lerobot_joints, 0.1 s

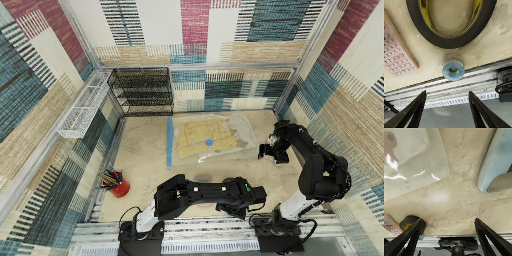R joints -9 94 71 -66 -5 5, 291 -335 99, 1 9 -100, -26 -96 -9, 93. L joints -82 121 99 -70 -1 -62, 58 -88 70, -1 5 -100, -34 -94 -4, 74. Camera -122 65 874, 64 0 -77, -3 -100 -2
{"right_j1.pos": -9.2, "right_j2.pos": 94.3, "right_j3.pos": 71.1, "right_j4.pos": -66.0, "right_j5.pos": -5.3, "right_j6.pos": 5.3, "right_grip.pos": 99, "left_j1.pos": -82.2, "left_j2.pos": 121.3, "left_j3.pos": 99.1, "left_j4.pos": -70.3, "left_j5.pos": -0.6, "left_j6.pos": -61.7, "left_grip.pos": 79}

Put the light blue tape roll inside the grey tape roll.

{"right_j1.pos": -13.6, "right_j2.pos": 99.8, "right_j3.pos": 78.2, "right_j4.pos": -68.0, "right_j5.pos": -3.6, "right_j6.pos": 5.2, "right_grip.pos": 100, "left_j1.pos": -80.6, "left_j2.pos": 123.8, "left_j3.pos": 101.4, "left_j4.pos": -68.6, "left_j5.pos": -0.6, "left_j6.pos": -60.2, "left_grip.pos": 80}
